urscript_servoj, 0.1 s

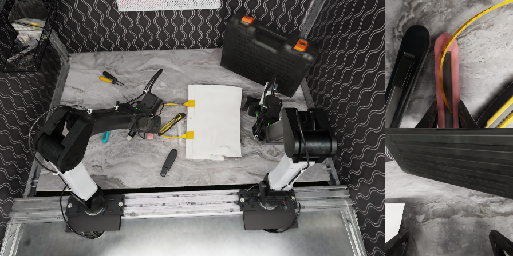R joints -2 96 23 48 5 12, 393 -329 65, 90 -10 -43, -18 -97 -16, 95. L joints -35 101 53 -22 -11 -28, 311 124 16, 37 -3 -93, -8 -100 0, 25. Camera -163 -41 885, 47 -1 -88, -3 -100 -1
servoj([-0.0400, 1.6769, 0.4027, 0.8339, 0.0791, 0.2049]) # right
rq_move(0) # right
servoj([-0.6144, 1.7600, 0.9260, -0.3926, -0.1920, -0.4968]) # left
rq_move(187) # left

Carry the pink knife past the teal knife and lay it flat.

servoj([-0.6308, 1.6856, 0.9392, -0.4851, -0.1979, -0.5124]) # left
rq_move(220) # left
